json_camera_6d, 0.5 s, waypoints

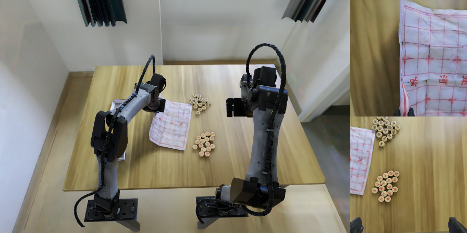R 247 -24 759, 0 9 100, 100 0 0, 93. L -94 -35 1008, 4 25 97, 99 12 -7, 8. Camera 932, 2 -56 -83
{"right": {"position": [0.247, -0.024, 0.759], "rotation": [-0.003, -0.996, 0.093, 1.000, -0.003, 0.000], "gripper": 0.093}, "left": {"position": [-0.094, -0.035, 1.008], "rotation": [0.139, -0.960, 0.241, 0.990, 0.125, -0.073], "gripper": 0.008}}

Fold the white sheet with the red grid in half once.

{"right": {"position": [0.247, -0.024, 0.759], "rotation": [-0.003, -0.996, 0.093, 1.000, -0.003, 0.000], "gripper": 0.093}, "left": {"position": [0.013, -0.018, 1.040], "rotation": [0.085, -0.977, 0.194, 0.996, 0.080, -0.034], "gripper": 0.000}}
